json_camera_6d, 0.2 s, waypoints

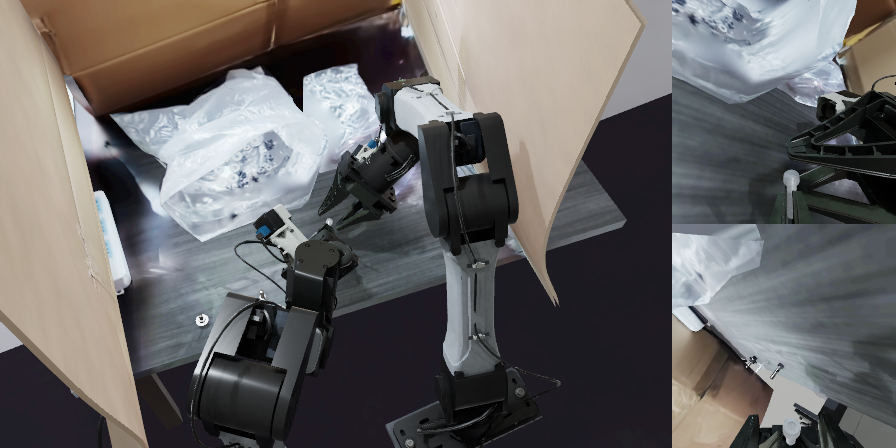R -5 -12 1141, -67 63 39, 74 56 36, 36. L -14 12 1121, 11 -61 79, 67 -54 -51, 5. Camera 1048, 0 -50 -86
{"right": {"position": [-0.005, -0.012, 1.141], "rotation": [-0.009, -0.537, 0.844, 0.744, 0.560, 0.364], "gripper": 0.036}, "left": {"position": [-0.014, 0.012, 1.121], "rotation": [-0.738, -0.580, -0.346, 0.666, -0.543, -0.511], "gripper": 0.005}}

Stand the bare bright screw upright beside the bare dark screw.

{"right": {"position": [-0.005, -0.012, 1.141], "rotation": [-0.009, -0.538, 0.843, 0.744, 0.559, 0.365], "gripper": 0.036}, "left": {"position": [-0.013, 0.012, 1.119], "rotation": [-0.738, -0.579, -0.347, 0.666, -0.542, -0.512], "gripper": 0.000}}
